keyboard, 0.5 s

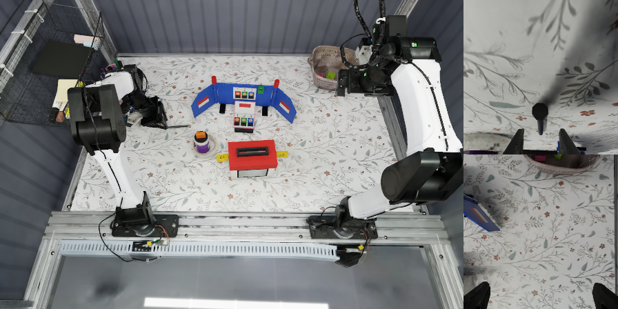R 342 587 519, 2 91 42, 100 0 -4, 90. L -257 804 566, 38 93 4, -12 0 99, 30. Camera 840, -1 88 47, 100 1 0

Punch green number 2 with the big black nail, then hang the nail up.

L> f14 q1
